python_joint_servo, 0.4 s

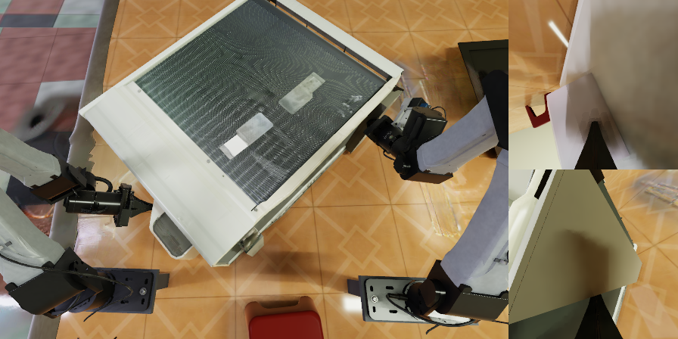R joints -6 134 41 56 -14 35, 445 -316 255, 80 16 -57, -26 -77 -58, 0. L joints 33 142 45 -24 46 -21, 197 295 201, 8 -79 -60, 90 -20 39, 0. Camera 54 0 887, 36 2 -93, 3 -100 -1
right.servo_j([-0.108, 2.339, 0.723, 0.984, -0.249, 0.609])
right.gripper.move(0.000)
left.servo_j([0.573, 2.473, 0.782, -0.422, 0.797, -0.361])
left.gripper.move(0.000)

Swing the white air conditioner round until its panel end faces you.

right.servo_j([-0.112, 2.320, 0.722, 0.965, -0.254, 0.607])
left.servo_j([0.572, 2.470, 0.769, -0.412, 0.805, -0.362])
